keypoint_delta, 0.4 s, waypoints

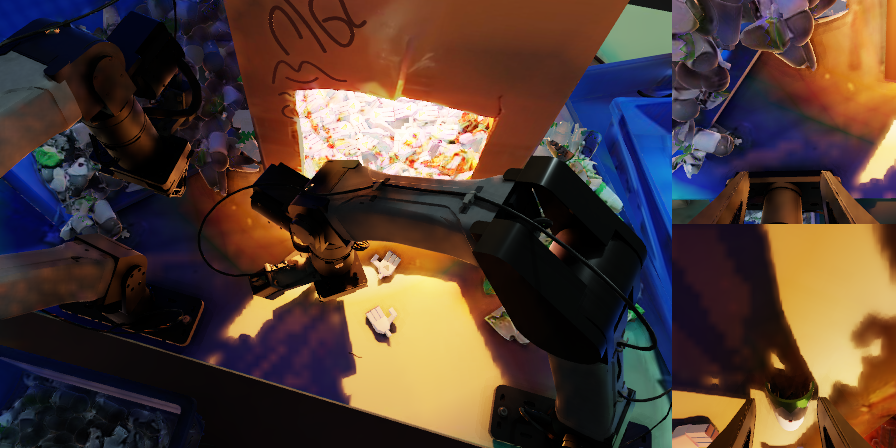R -4 700 243, 2 100 -1, -33 1 94, 45. L -236 579 339, -1 100 7, 94 3 -35, 51. Camera 717, 0 90 43, 100 0 0

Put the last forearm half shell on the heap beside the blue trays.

R501505502498499503501499494 L500500500504501499496500502
